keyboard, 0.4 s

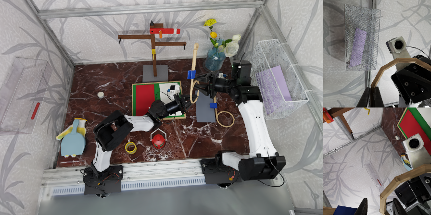R 139 632 444, -87 31 38, 9 85 -51, 35. L 149 729 425, 91 -26 33, -30 -95 5, 7. Camera 987, -1 89 45, 100 1 0

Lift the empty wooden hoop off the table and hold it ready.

R> x1 L> x7
